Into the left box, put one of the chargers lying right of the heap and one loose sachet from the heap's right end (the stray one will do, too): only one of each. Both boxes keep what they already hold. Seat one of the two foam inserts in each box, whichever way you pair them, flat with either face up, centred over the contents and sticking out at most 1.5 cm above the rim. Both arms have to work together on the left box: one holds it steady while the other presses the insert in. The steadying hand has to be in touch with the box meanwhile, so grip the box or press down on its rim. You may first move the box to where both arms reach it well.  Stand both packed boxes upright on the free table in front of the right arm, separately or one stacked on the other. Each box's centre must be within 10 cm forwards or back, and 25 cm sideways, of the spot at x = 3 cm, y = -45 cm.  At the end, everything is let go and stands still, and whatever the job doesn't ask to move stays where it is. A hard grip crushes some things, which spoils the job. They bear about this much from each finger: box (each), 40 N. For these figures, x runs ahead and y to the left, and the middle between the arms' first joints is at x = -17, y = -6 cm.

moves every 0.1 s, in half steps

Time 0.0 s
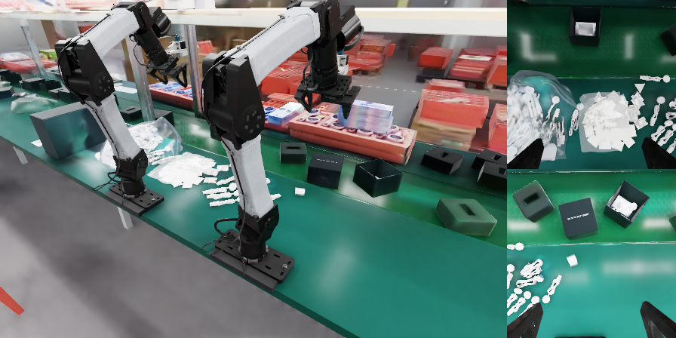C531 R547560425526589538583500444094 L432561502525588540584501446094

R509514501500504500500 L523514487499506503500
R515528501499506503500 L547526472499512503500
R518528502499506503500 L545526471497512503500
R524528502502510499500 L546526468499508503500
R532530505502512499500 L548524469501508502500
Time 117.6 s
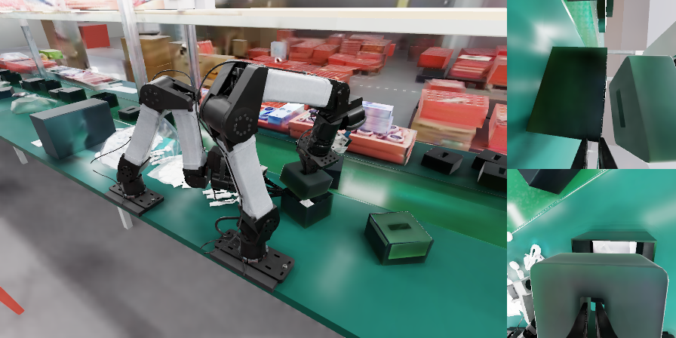C531 R537602418491594531552532421009 L519618419597519486519402498012

R493520505503498508507 L496514501
R493514505503498508507 L496514501
R493510505503498508507 L496514501
R492510503501498508507 L496514501
R491510503501498508507 L496514501
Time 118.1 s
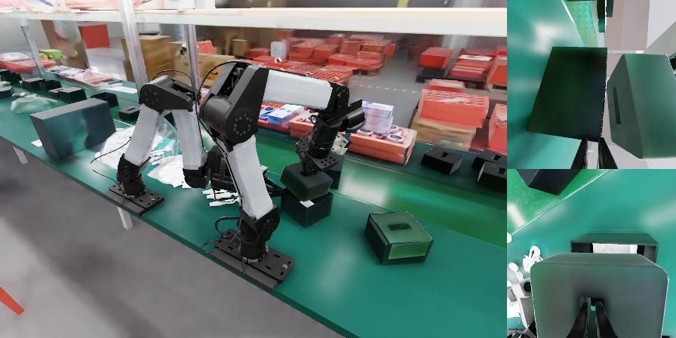C531 R537603418491594532552532421009 L519618419597519486519402498012

R492510501501498508507 L496514501
R494508500500498506507 L496514501
R496508500500498504507 L496514501
R498506501498498505507 L496514501
R497504499497500503507 L496514500
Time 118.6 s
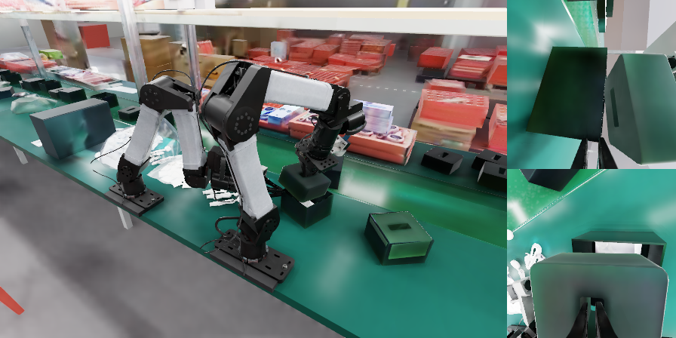C531 R536604418488594533552534422009 L519618419597519486519402498012

R500502500498500501507 L496514501
R499498498500500500507 L496514501
R499496498500500500507 L496514501
R499496498500500500507 L496514501
R500496500500500500507 L496514501
R500496500499500498507 L496514501
R502496499499500498507 L496514501
R502496499499500498507 L496514501
R503496501499500498507 L496514501
R503496501501500497507 L496514501
R503496501501500497507 L496514501
R501502502496502495507 L496514501
R499508503491504493507 L496514501
R506508498492506495507 L496514501
R512506493494506496507 L496514501
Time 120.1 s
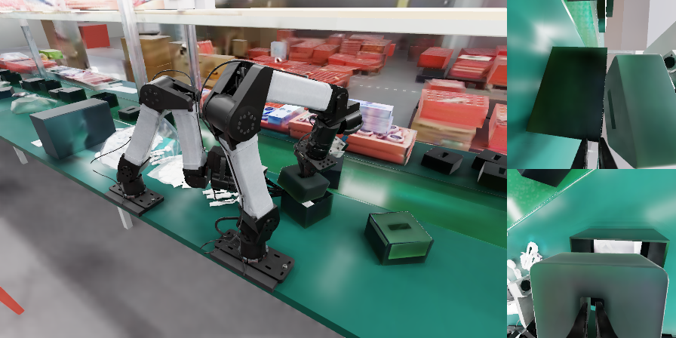C531 R536605418488595529553531421009 L519618419597519486519402498012

R521506488497506497507 L496514501
R525504487499504496507 L496514501
R529506485497502497507 L496514501
R529506487494498496507 L496514501
R524508491492498495507 L496514501
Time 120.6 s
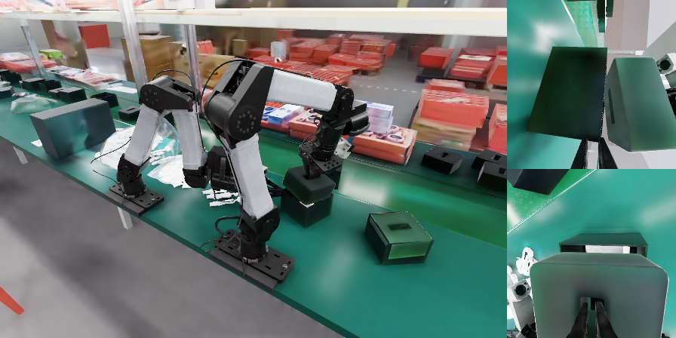C531 R539605416490595529551530419009 L519618419597519486519402498012

R518510491490498495507 L496514501
R517512494488498491507 L496514501
R516514498485498488507 L496514501
R516518498480498486507 L496514501
R521520499479500484507 L496514501
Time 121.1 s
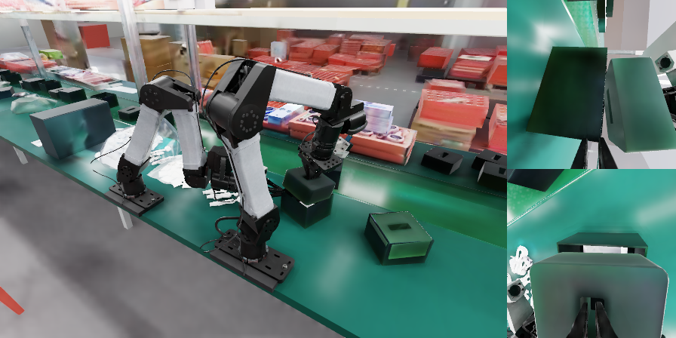C531 R539605417492597525554525420009 L519618419597519486519402498012

R522518502482502485507 L496514501
R525516504484504487507 L496514501
R529514511487504488507 L496514501
R531510514491506486507 L496512501
R532506518495506487507 L496514501
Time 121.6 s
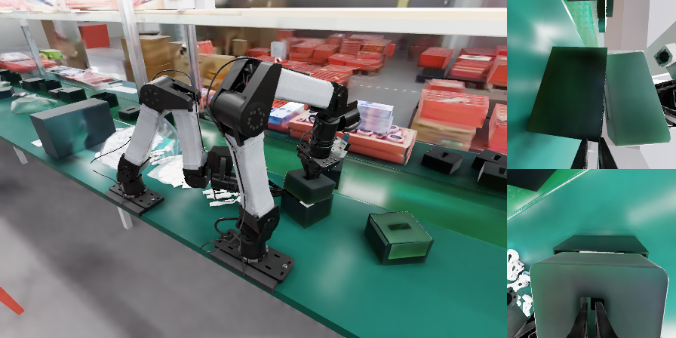C531 R540607418495598518556518419009 L519618419597519486519402498012

R533504520497504486507 L496514501
R530504517501504487507 L496514501
R530506517503504486507 L496514501
R529506515506504481507 L496514501
R527508516509504478507 L496514501
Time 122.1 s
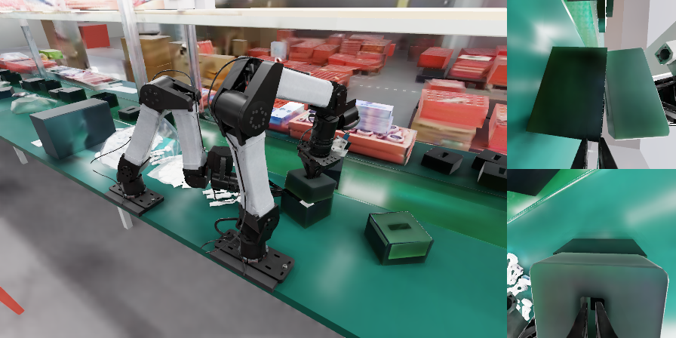C531 R540607419497598517555516418009 L519618419597519486519402498012

R526510514512502474507 L496512501
R526512514513502472507 L496514501
R524514514513502472507 L496514501
R524518513513504472507 L496512501
R519520512514504474507 L496514501
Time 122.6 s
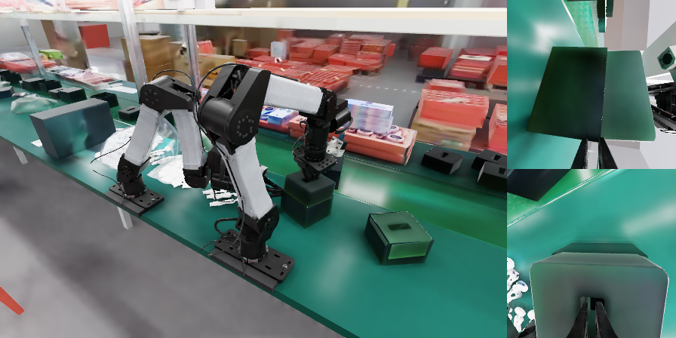C531 R539609418506597523557515419009 L519618419597519486519402498012

R516522509513504476507 L496514501
R519516510510504481507 L496514501
R516514509506504487507 L496514501
R513514506505504490507 L496512501
R510516505505504490507 L496514501
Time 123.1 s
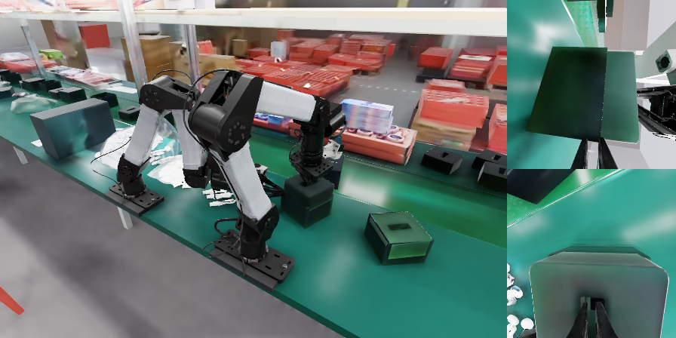C531 R539611418511596526558515420009 L519618419597519486519402498012

R507516502503504490507 L496514501
R503516501502504493507 L496514501
R502514499500504496507 L496514501
R502512499500504496507 L496514501
R504510500500504496507 L496514501
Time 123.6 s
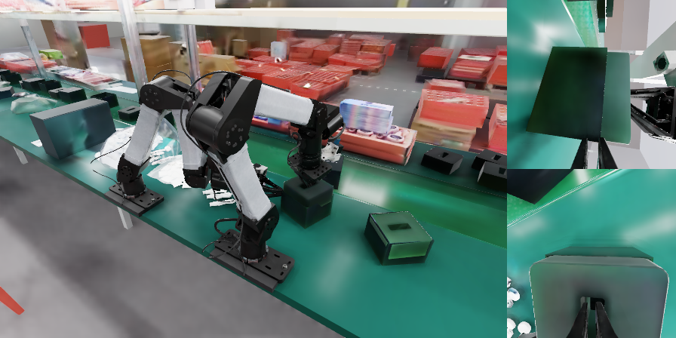C531 R538613418513596526558514420009 L519618419597519486519402498012

R504508500500502496507 L496514501
R503508501500502496507 L496512501
R503508501500502496507 L496514501
R503508501501502497507 L496514501
R504504500501502497507 L496512501
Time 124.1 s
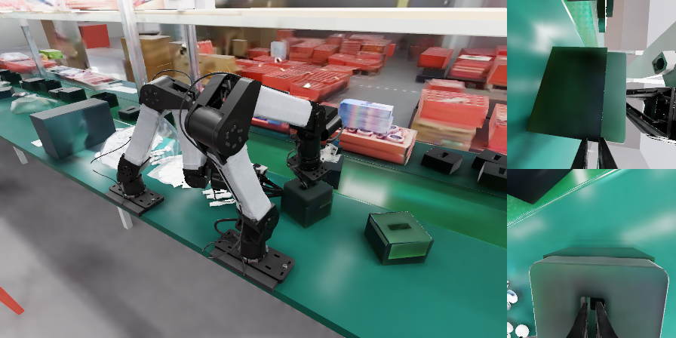C531 R538614418514595526558514419009 L519618419597519486519402498012

R504500500501502497507 L496514501
R503500501500502500507 L496514501
R503500501500502500507 L496514501
R503500501500502500507 L496514501
R503500501500500500507 L496514501
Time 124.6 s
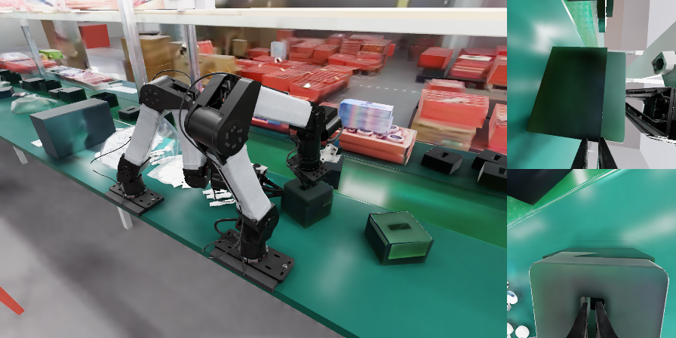C531 R538614418514595526557514419009 L519618419597519486519402498012

R503500501500500500507 L496514500
R503500501500500500507 L496514501
R503500501500500500507 L496514501
R502508499500500500507 L496514501
R500516500500500500507 L496514501
R500524500500500500507 L496514501
R500530500500500500507 L496514501
R500530500500500500507 L496512501
R500532500500500500507 L496514501
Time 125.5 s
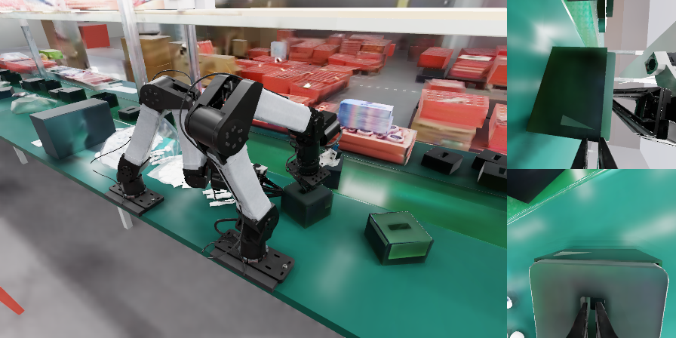C531 R538617418515595527557514419009 L519618419597519486519402498012

R500528500498500501507 L496514501
R500528500498500501507 L496514501
R500522500498500501507 L496514501
R502516499500500500507 L496514501
R500514500498498501507 L496514501
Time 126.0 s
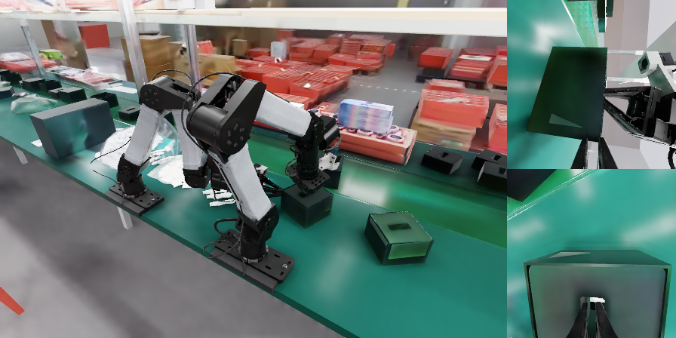C531 R538620418515595527557514419009 L519618419597519486519402498012

R500514500498498501507 L496512501
R500514500498498501507 L496514501
R500514500498498501507 L496512501
R500506500498498501507 L496512501
R500496500498498501507 L496512501
R500490500500498500507 L496512501
R500486500498498501507 L496512501
R500486500498498501490 L496514501
R500486500500498500490 L496512501
R499488498 L496512501
R497488499 L496512501
